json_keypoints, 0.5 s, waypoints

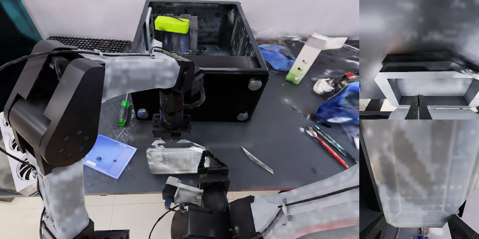R 170 -69 85, 97 7 -24, 24 0 97, 80. L 247 20 68, -15 3 -99, -4 -100 -3, 4. Camera -67 10 564, 63 -3 -77, -3 -100 1
{"right": {"points": [53.5, -77.6, 113.5, 157.9, -69.3, 36.6, 181.7, -69.5, 133.3]}, "left": {"points": [265.5, 15.8, 187.0, 246.9, 7.6, 68.1, 247.9, 31.4, 68.8]}}

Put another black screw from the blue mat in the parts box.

{"right": {"points": [53.5, -77.6, 113.6, 159.0, -69.3, 41.3, 180.5, -69.4, 128.6]}, "left": {"points": [258.6, 9.6, 169.5, 240.9, 0.9, 50.7, 241.5, 20.9, 50.9]}}
